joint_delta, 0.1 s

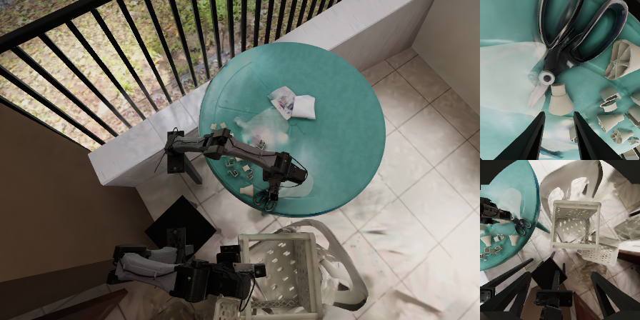R joints -13 77 99 -85 -6 -12, 274 -268 314, 44 3 -90, 3 -100 -2, 92. L joints -22 142 131 -81 -4 74, 444 70 63, 0 9 -100, -99 11 1, 44. Camera 279 -166 1180, 2 27 -96, 100 -7 0

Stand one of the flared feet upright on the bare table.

L497496493508498511499
